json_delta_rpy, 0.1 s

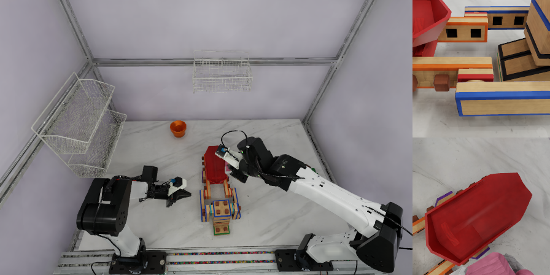R 282 -41 243, 57 41 -71, 79 -50 35, 19. L 242 129 65, 6 -93 -37, -100 -7 1, 0. Camera -127 62 878, 65 -1 -76, -2 -100 0

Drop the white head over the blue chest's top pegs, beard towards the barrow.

{"right": {"position": {"x": -13.8, "y": 2.8, "z": 0.1}, "rotation": {"roll": 2.4, "pitch": 1.1, "yaw": 1.0}, "grip": 0.00}}
